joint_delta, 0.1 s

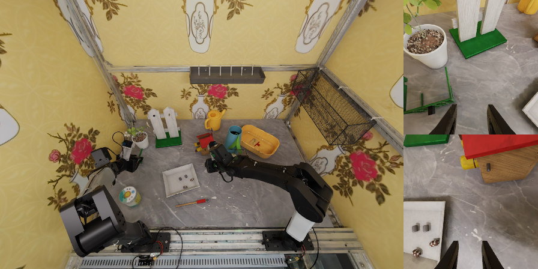R joints 45 105 67 -14 1 30, 334 24 82, 46 43 -78, 33 -90 -30, 26. L joints 32 85 48 -16 41 37, 356 399 123, 73 -31 -61, -35 -93 5, 35. Camera -59 61 802, 64 0 -77, -1 -100 -1

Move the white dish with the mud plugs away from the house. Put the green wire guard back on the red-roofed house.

R507448474491427543508 L555546502539486490505
